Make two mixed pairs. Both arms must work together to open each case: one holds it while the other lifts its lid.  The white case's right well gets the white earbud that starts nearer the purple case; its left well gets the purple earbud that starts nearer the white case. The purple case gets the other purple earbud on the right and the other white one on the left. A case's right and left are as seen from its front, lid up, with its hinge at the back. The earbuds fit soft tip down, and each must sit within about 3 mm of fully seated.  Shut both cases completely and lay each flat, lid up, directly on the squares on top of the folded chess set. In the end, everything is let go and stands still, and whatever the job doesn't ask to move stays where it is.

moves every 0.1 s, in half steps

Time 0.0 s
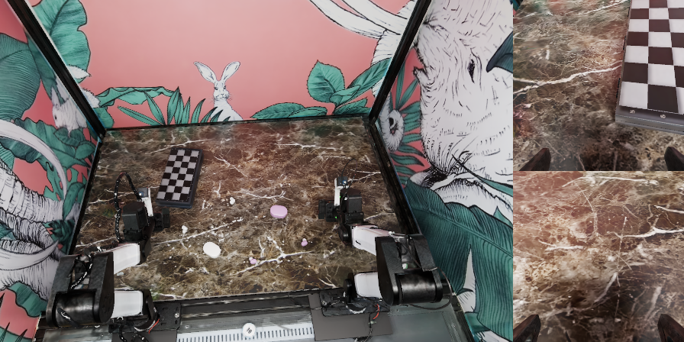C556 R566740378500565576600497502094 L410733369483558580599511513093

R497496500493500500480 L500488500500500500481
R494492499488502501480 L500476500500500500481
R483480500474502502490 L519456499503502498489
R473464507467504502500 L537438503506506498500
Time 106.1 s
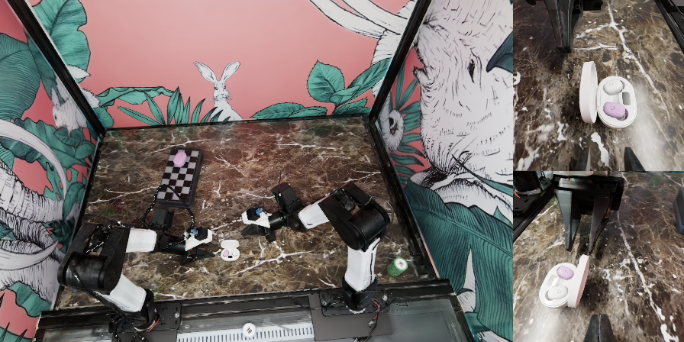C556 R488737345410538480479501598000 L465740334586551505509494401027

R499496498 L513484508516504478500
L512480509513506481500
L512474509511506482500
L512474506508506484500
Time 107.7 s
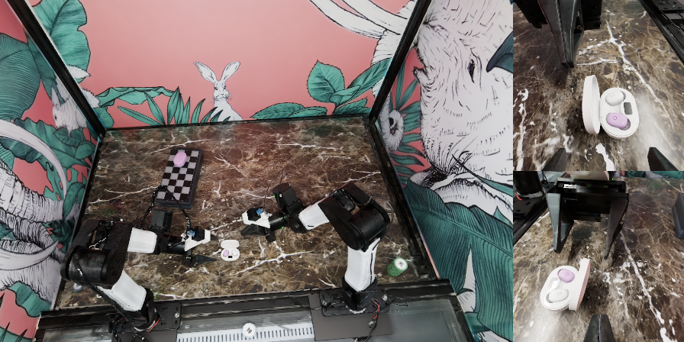C556 R488737345409536480478500598000 L466738335591542506507500400071

L503504500500500500524
R498502497499498498500 L503508500500500500514
R498504497 L503510498
R492504496 L512514496
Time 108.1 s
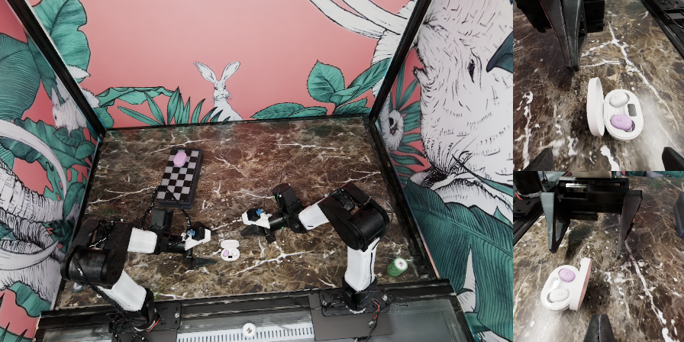C556 R488737344409537479478501598000 L467738336591541507507503400089

R488502497 L520520493
R474500499 L537526493494500502500
R464498502 L549530496492498503500
R454496509 L555528507496494505500
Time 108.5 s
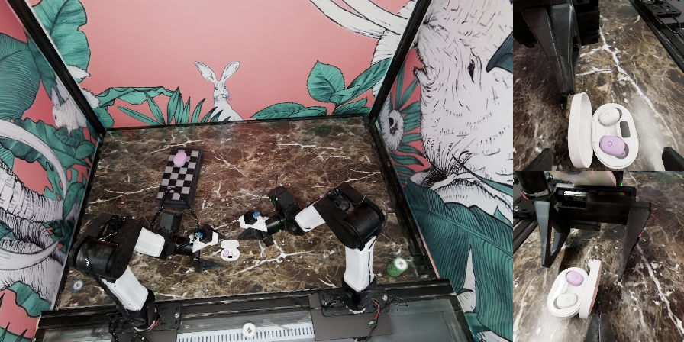C556 R485739341411537475475505597000 L474740334592540501502500400089

R447492516507504502500 L551524519499490506500
R453490517510506503500 L534516529502486506500
R458488514510506503500 L519512533502486506500
R472488506510506503500 L508510531502486506500
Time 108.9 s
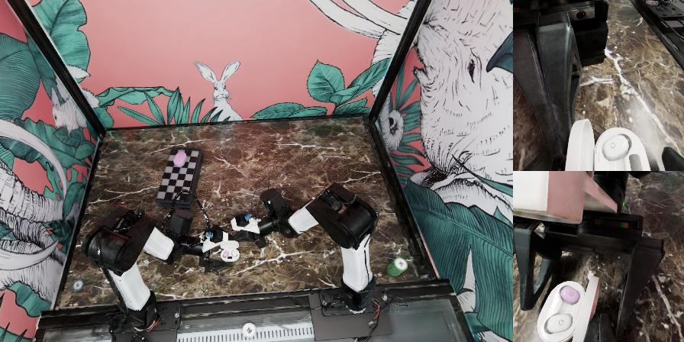C556 R480739339411538475475504597000 L480741335592540502503498400089

R480488503508506504500 L502512526502490506500
R488490497508506504500 L501512522502492506500
R493492488507506502500 L499512518504492505500
R496492481507506502500 L497512517505492506500
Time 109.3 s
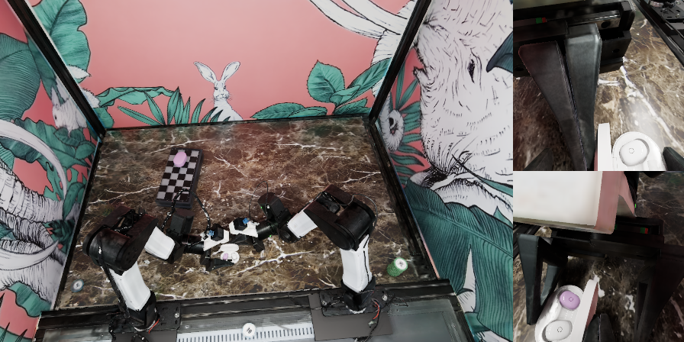C556 R479740336411538475475504597000 L481741336592540503504498400089

R495486479508506504500 L498514514503494508500
R493480478508504504500 L498512514505494506500
R496480468505502504500 L498510514504494505500
R495484466 L496508511504494505500
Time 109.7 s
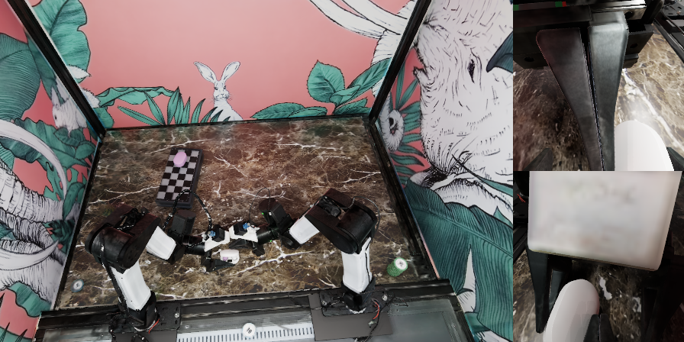C556 R479739334410538479478501597000 L481742335591541502504497400089

R498490467 L498502507505494504500
R498502477 L498500497507496502500
R498504497 L498498477
R498506504 L498498467
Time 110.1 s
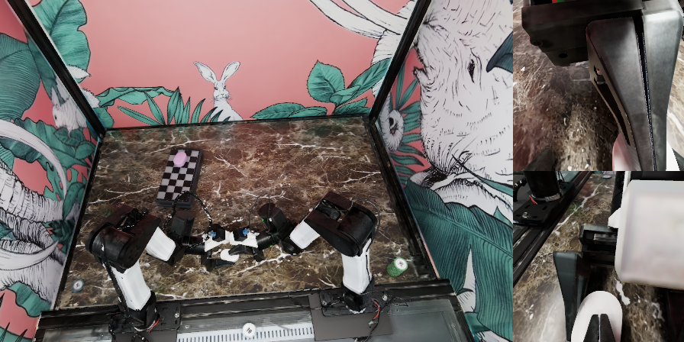C556 R478740329410537476475502597000 L480743336590543508508501400089

R499508506 L500494460
R499500506 L501494464
R501494504 L500494473
R508484507 L500494480
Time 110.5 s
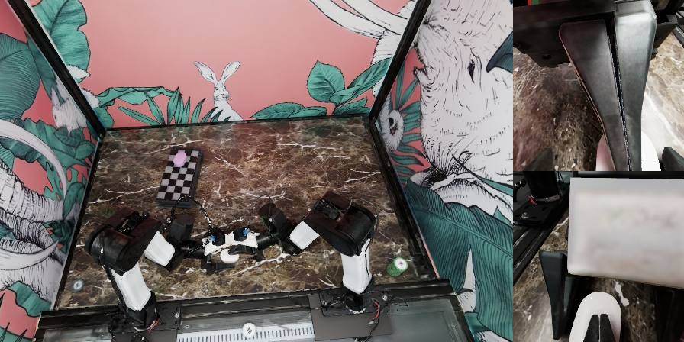C556 R478740329410536477475501597000 L480743334590543508508502400089

R516472511 L500494480496504498500
R529470516 L500494480496504498500
R535470517 L500494480496504498500
R537476517 L500496483496504498500
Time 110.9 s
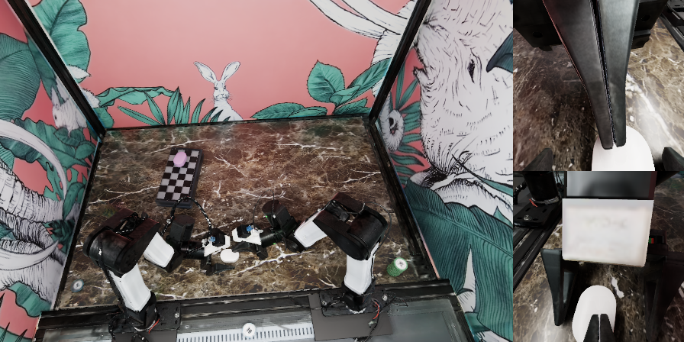C556 R482737331410538478478503597000 L480743333590543508508502400089

R533482511 L501498487496504498500
R526482505 L500500490496504498500
R518484504505496504500 L500500490
R517484503505496504500 L500500490
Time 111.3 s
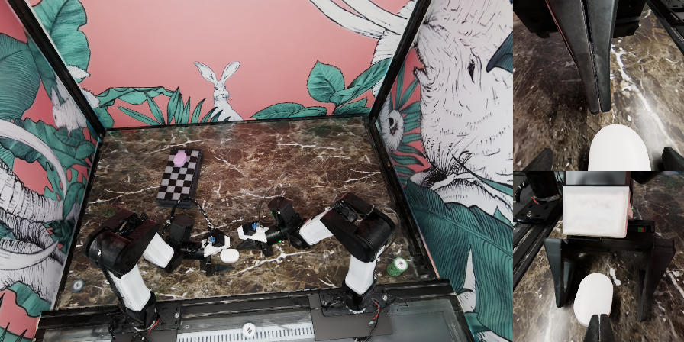C556 R486736332410538478477503597000 L480743333590543508508501400089

R516482505505498504500 L501498492
R518480507505498504500 L501498494
R518480507505498504500
R514482505505498504500
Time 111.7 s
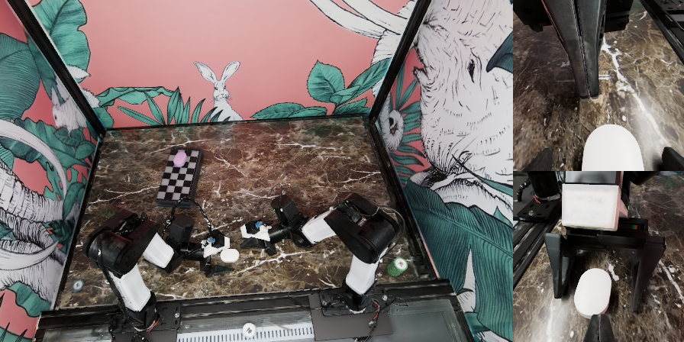C556 R488735333410538478477503597000 L480743332590543506507500400089

R510486503
R506486501
R506486501
R504486502
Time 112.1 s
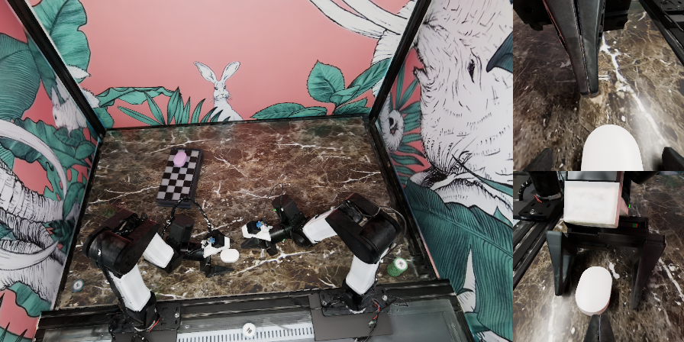C556 R489735333410538478477503597000 L480743332590542506506499400089

R504486502
R502486503
R501492502
hold
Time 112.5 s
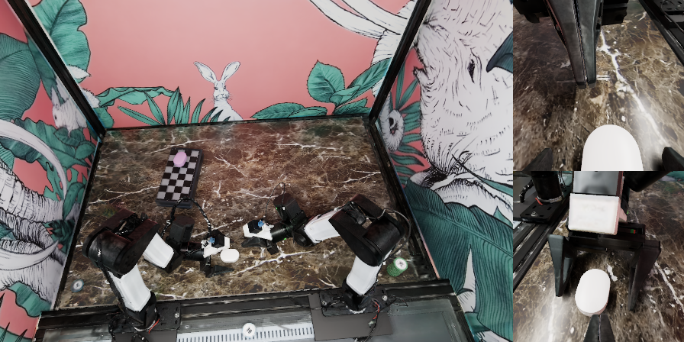C556 R489733333410537478477500597000 L480743332590542506506499400089

hold
hold
L500500500500500500460
L500500500500500500460
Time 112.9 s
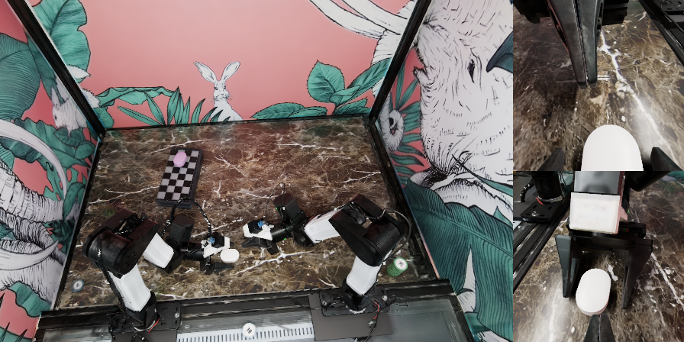C556 R489734333410537478476500597000 L480743332590542506506500400061

L499500498500500500463
L498500497500500500483
L498500497500500500492
L498502497500500500494
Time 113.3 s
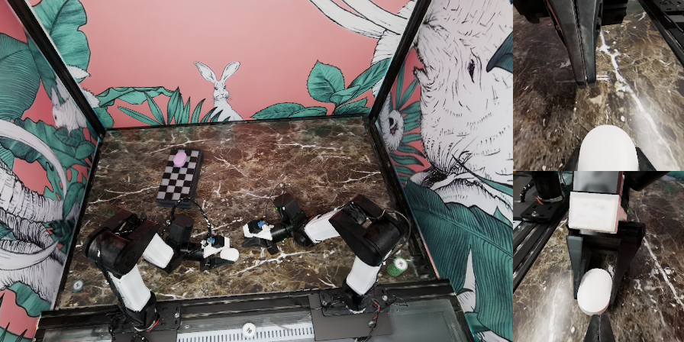C556 R489734333410537478476500597000 L480743331590542506506499400040

L498494497500500500494
L495488496500500500494
L486470501500492500504
L476458505500484500500
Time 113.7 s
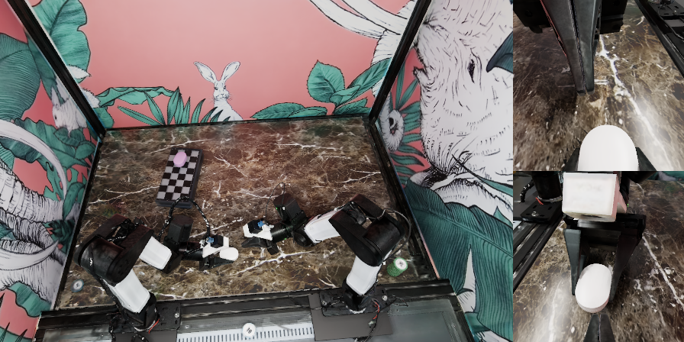C556 R489734333410537478476500597000 L480739331591541507507502400040

L465460521498468501500
L460472537494454502500
L449488555489446506500
L442492573488444504500
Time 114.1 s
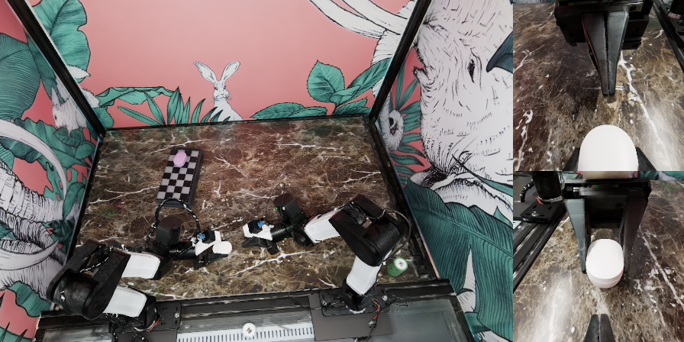C556 R489734333410537478476500597000 L474732335589540523524502403040

L448492571491452504500
L448492571492456503500
L446488575495458504500
L440482587498456504500
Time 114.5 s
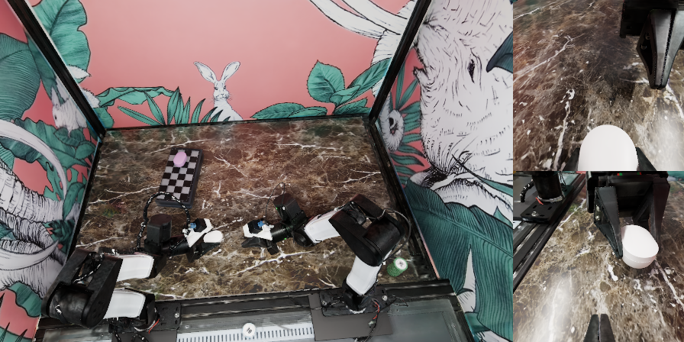C556 R489734333410537478476500597000 L466731343582542539544498410040

L438476595502458503500
L438474598502460503500
L435476597501460502500
L449484575500468503500
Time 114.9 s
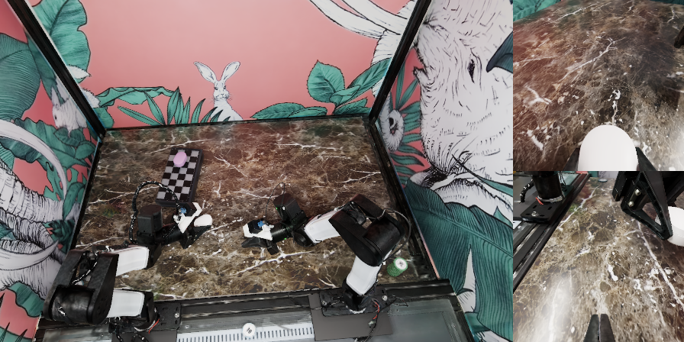C556 R489734333410537478476500597000 L458728356574542553559499419040

L449488572500468503500
L445488578500466503500
L433484591501462502500
L444484579501468502500
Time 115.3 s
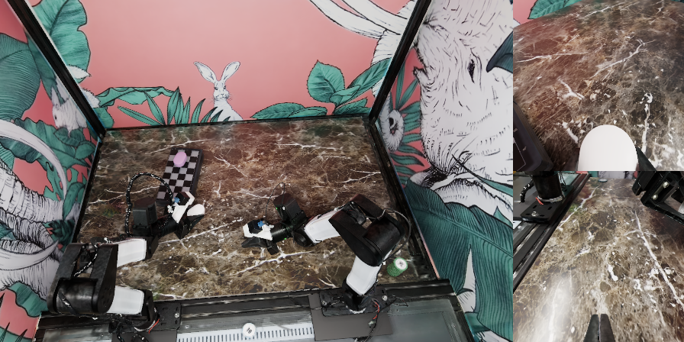C556 R489734333410537478476500597000 L451727364566543562569498428040

L442482580504466502500
L440482584504464502500
L430480594504460502500
L441478581507466502500
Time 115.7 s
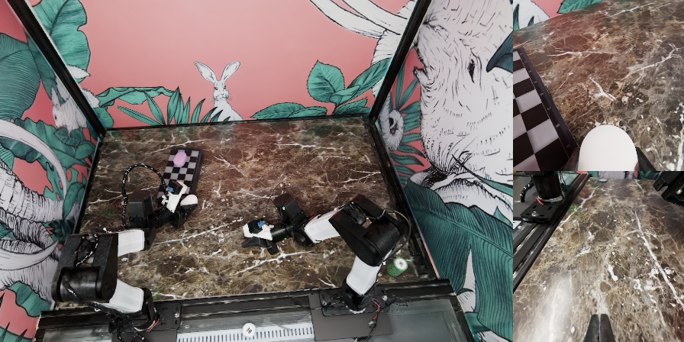C556 R489734333410537478476500597000 L444726373557545569578497437040

L439476582510462503500
L434478586508458504500
L430476591508456504500
L424474596511448504500
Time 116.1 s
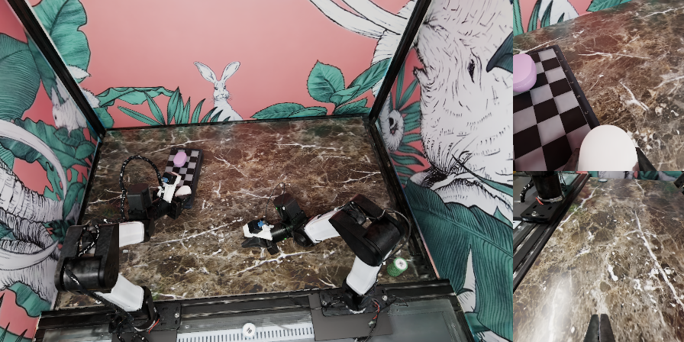C556 R489734333410537478476500597000 L438726382546546576586497450040

L426476592512444503500
L437480573511452502500
L446488565511450502500
L452492560512450503500
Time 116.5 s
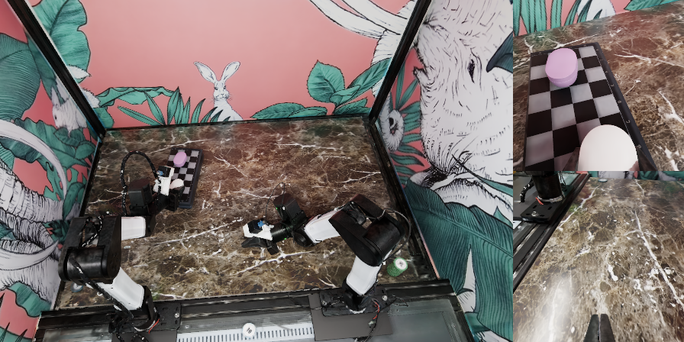C556 R489734333410537478476500597000 L431728389529548583595497468040

L462488553514458505500
L469490545515468504500
L471484541517474503500
L476488538518480501500
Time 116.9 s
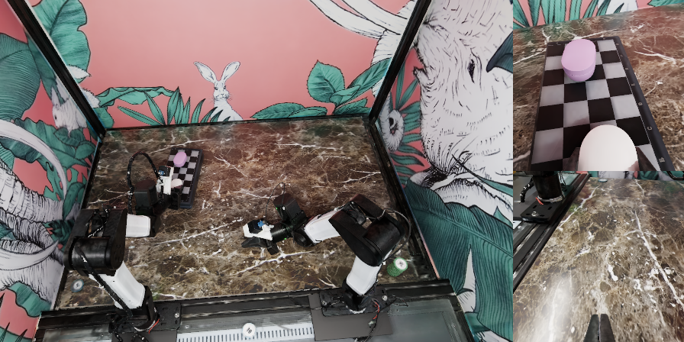C556 R489734333410537478476500597000 L429732392519549585598498479040

L481490531516484501500
L484490529516486501500
L485490523514486502500
L485496521511488502500
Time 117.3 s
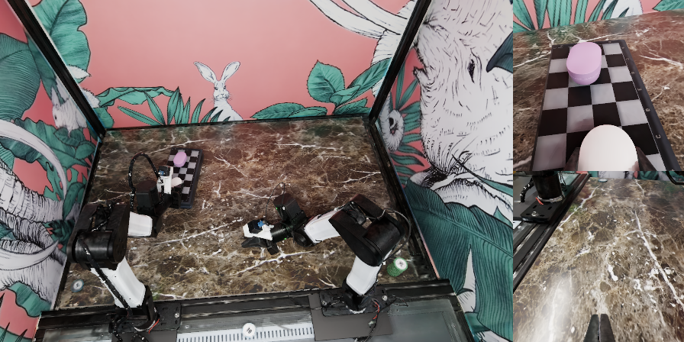C556 R489734333410537478476500597000 L428732393517546587598499481040

L486502518510488503500
L486504515508490501500
L487504512507490502500
L487504509504490502500
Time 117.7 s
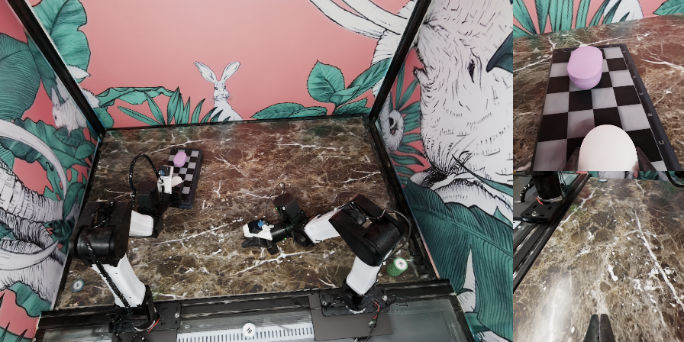C556 R489734333410537478476500597000 L428733394517544588598499481040

L486504508503490500500
L488504507503490500500
L488504507503490500500
L489504506501492502500
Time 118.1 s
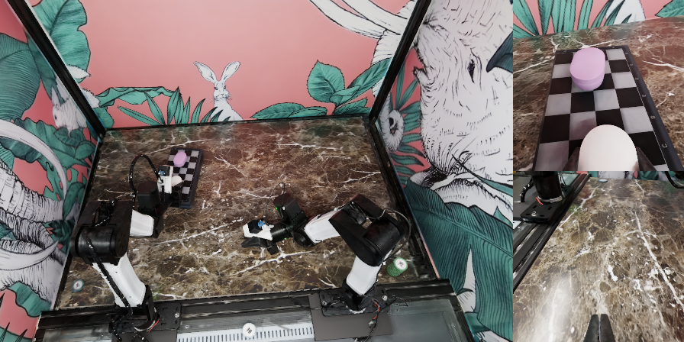C556 R489734333410537478476500597000 L428733395516543589598499483040

L491502504501494502500
L494504502
L496504501
hold
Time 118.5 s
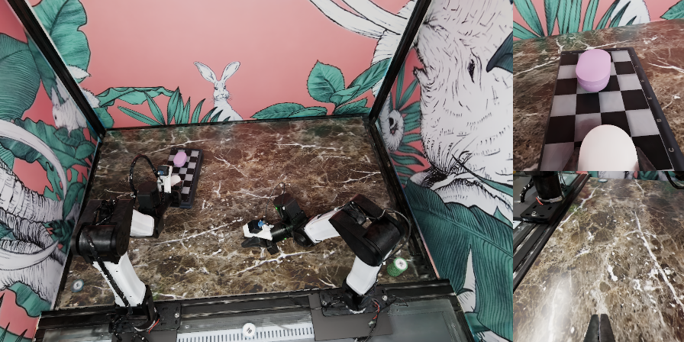C556 R489733333410537478476500597000 L427733395514542590599500485040

hold
hold
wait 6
R500500500500500500540 L500502497498500501522
R500500500500500500540 L500502497497500500522
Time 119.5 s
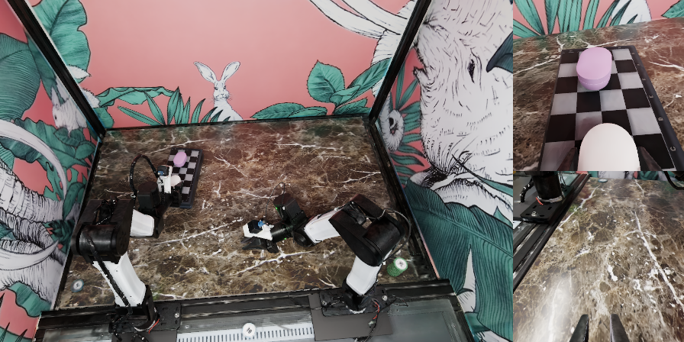C556 R489733333410537478476500597028 L427733395513543589599500485054

R500500500500500500540 L502498499500500500514
R500500500500500500523 L503496500
R500500500500500500514 L500486490
L497474480
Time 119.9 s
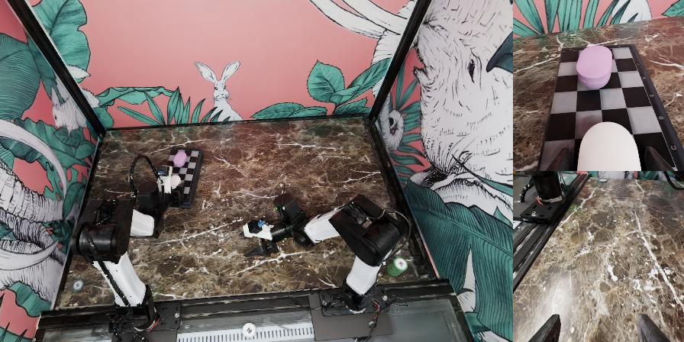C556 R489733333410537478476500597061 L427733395513543589599500485061

L495462466
L496452464
L496446471
L493450478
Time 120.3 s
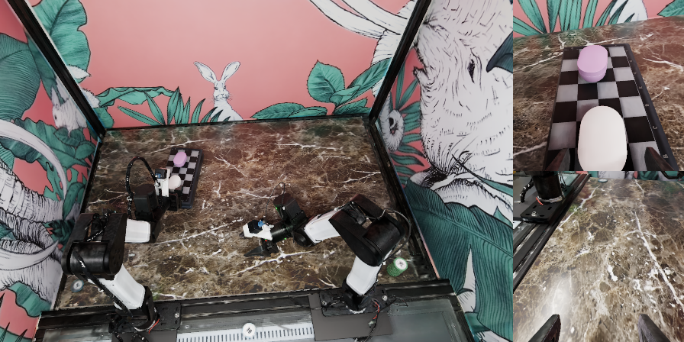C556 R489733333410537478476500597061 L427729389513544589599500485061

L493462480
L495472486
L496474488
L494472489
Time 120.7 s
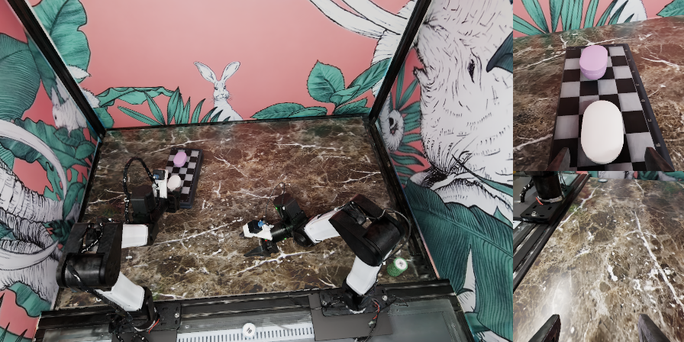C556 R489733333410537478476500597061 L426727386513546588599500486061

L494468489506502501500
L494462492507502500500
L496464491507502500500
L498472494507502500500
